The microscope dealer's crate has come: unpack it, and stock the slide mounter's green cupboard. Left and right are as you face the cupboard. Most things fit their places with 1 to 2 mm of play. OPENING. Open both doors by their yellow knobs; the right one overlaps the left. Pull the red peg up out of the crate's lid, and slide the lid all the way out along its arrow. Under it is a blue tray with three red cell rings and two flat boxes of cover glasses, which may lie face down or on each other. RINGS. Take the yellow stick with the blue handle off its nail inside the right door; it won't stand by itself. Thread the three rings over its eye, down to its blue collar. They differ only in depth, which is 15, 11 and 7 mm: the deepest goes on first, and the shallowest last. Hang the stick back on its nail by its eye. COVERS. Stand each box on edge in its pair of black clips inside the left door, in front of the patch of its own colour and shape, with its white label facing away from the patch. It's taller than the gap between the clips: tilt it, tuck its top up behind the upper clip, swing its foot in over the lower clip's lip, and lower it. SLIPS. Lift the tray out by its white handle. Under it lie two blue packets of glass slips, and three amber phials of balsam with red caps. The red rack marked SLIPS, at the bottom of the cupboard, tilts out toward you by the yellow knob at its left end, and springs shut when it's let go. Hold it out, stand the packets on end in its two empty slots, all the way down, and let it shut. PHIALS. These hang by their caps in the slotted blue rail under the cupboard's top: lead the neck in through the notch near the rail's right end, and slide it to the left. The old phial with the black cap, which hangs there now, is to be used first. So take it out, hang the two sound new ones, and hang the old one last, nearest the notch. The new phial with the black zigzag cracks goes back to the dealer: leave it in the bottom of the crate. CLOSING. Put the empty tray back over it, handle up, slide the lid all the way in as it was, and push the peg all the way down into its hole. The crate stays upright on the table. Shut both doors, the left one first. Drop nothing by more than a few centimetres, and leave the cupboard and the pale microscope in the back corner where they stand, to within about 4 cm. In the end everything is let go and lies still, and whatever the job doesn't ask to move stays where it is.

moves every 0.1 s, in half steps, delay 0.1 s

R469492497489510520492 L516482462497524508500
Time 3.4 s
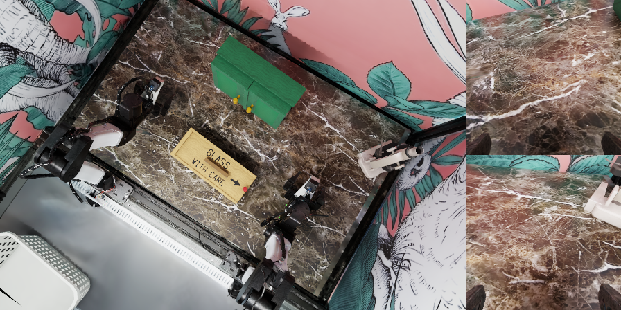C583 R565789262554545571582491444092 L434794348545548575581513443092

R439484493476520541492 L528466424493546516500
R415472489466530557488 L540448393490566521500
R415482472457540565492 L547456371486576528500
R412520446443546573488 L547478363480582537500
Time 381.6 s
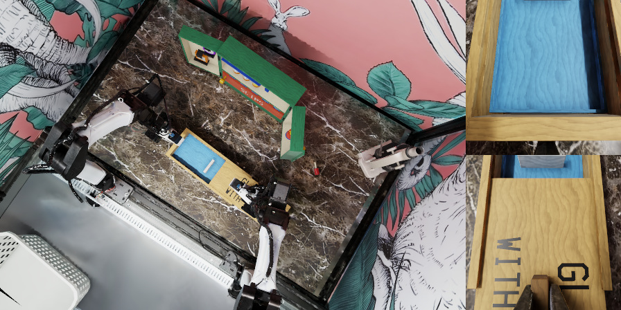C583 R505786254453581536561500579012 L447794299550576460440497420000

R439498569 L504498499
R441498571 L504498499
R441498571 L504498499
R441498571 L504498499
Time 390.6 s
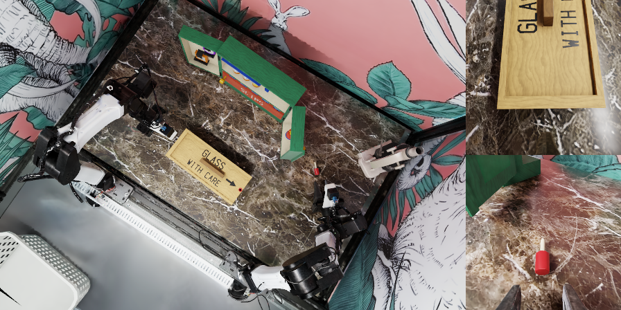C583 R576798260485537592599500516033 L444780301551576460440498420000

R499504490
R496506493
R493506496
R493506496
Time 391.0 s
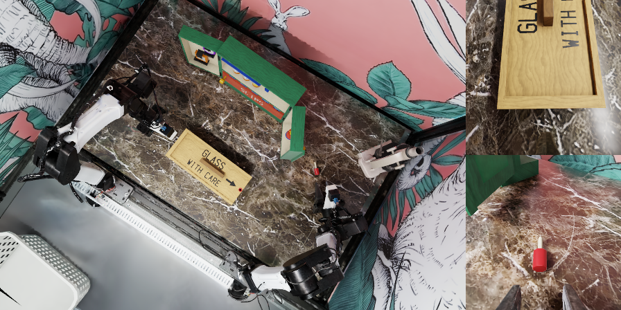C583 R577798259486537592599501515033 L444780301551576460440498420000

R493504496
R494504497
R499500499
hold
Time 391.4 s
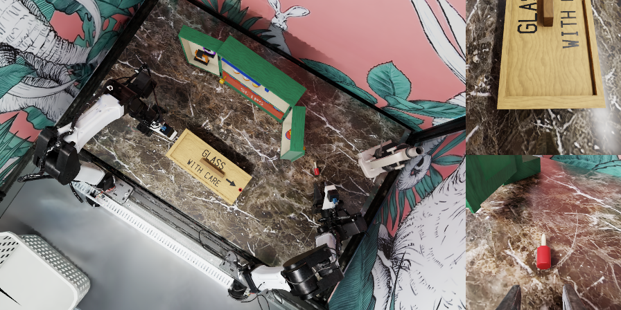C583 R576799259485537592599502515033 L444780301551576460440498420000

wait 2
R500502514
R497506528
R497510540501502499500
R497514545
R503510534
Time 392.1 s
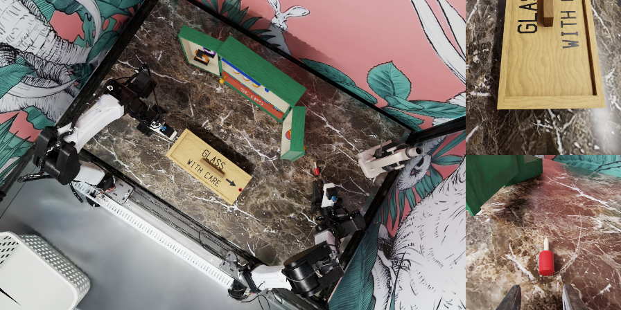C583 R574800263483536592598503517033 L444780301551576460440498420000

R508510528500508497500
R513508527499508496500
R508510528499506496500
R507508524497506497500
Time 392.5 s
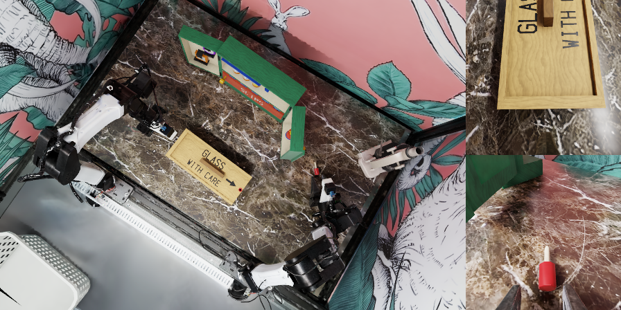C583 R574801266484536592599502516033 L444780301551576460440498420000

R511506523499506496500
R513504524499506496500
R513506527499506496500
R511504528500506494500
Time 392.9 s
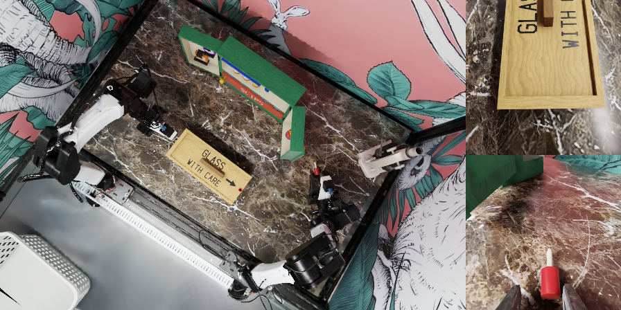C583 R573803268484537592599504516033 L444780301551576460440498420000

R514502523500506494500
R516500518500506494500
R517498514500506494500
R516496513500504494500
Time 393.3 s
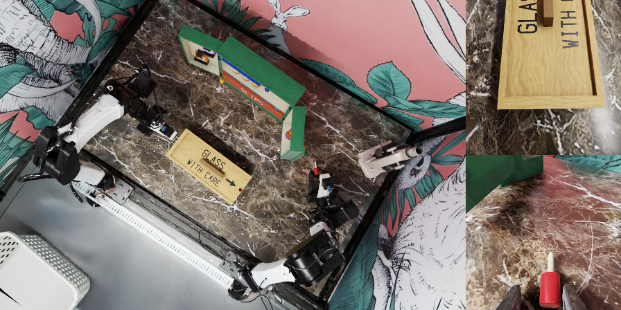C583 R573803269484537592599503516033 L444780301551576460440498420000

R516498513500504494493
R513498513500504494493
R510500510500504497486
R506500506500502497486
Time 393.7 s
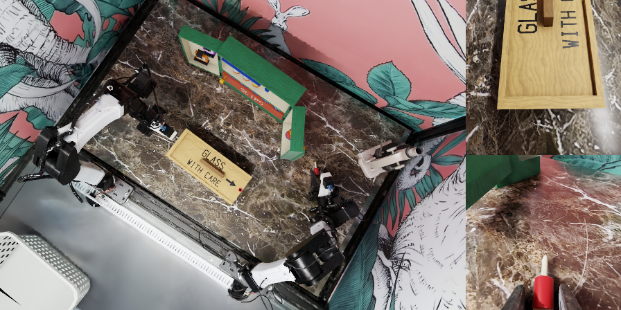C583 R574803270486537592599502515022 L444780301551576460440498420000

R504500504501502499487
R503498503501502499490
R501498501500500500490
R500498500500500500494
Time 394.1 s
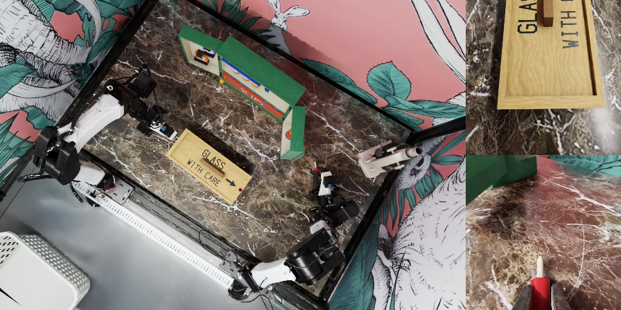C583 R575803271487537592599501514014 L444780301551576460440498420000

R499500499500498500494
R499500499500498500494
hold
hold
hold
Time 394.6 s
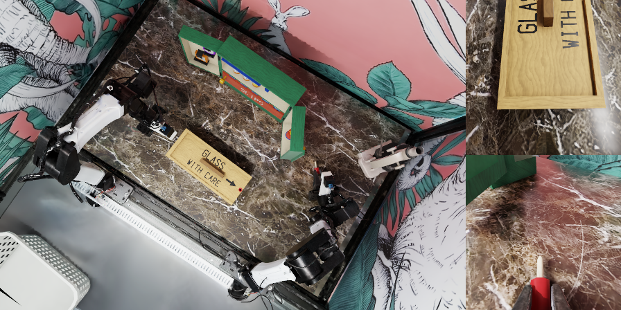C583 R575803271487537592599501514014 L444780301551576460440498420000

hold
hold
hold
R497470500
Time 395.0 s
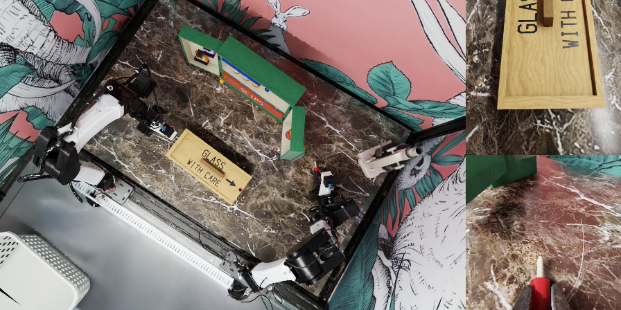C583 R575803271487537592599501514014 L444780301551576460440498420000

R497440500
R473424490487510510490
R452414480476522516490
R421432466458536528490
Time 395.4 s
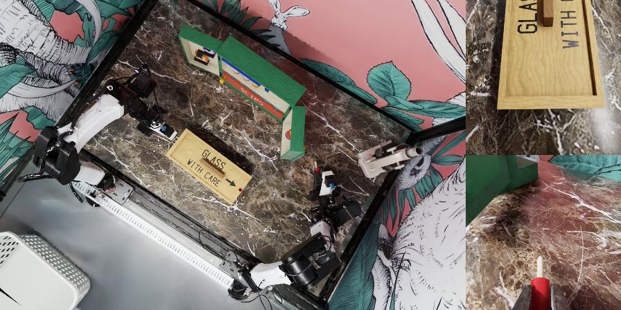C583 R573796270487539591599503513014 L444780301551576460440498420000

R401464455442548541490
R397490445431558549490
R398504435422566552490
R404510429419570552490
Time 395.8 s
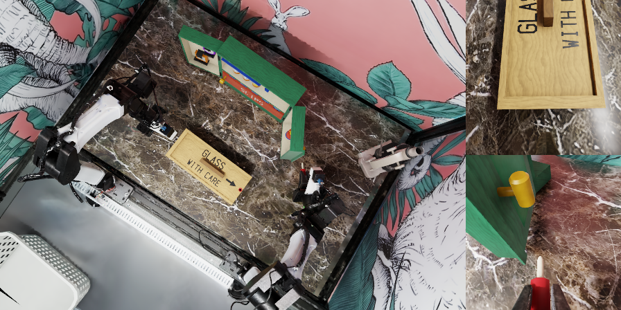C583 R554782268495559580598519493014 L444780301551576460440498420000

R407510424416574552490
R431506433428568544490
R451502442438560534490
R463502446448554527490
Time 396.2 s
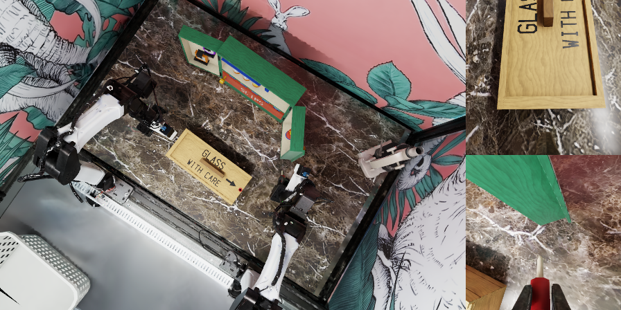C583 R538781263495582556586532461014 L444780301551576460440498420000

R463498452452548523490
R460492463456544521490
R460492469458542520490
R462492470459540518490
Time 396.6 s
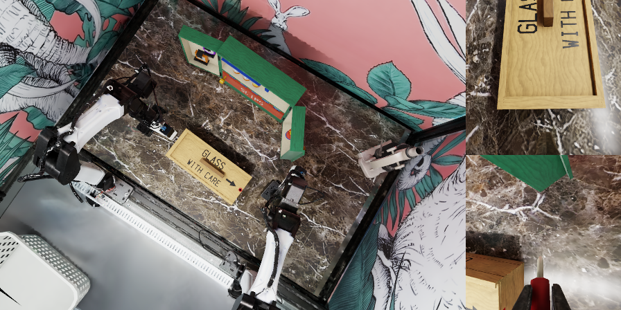C583 R532779260493591541575532443014 L444780301551576460440498420000

R460492472459538518490
R460490472459538518490
R460488474459538518490
R459488473458538517490
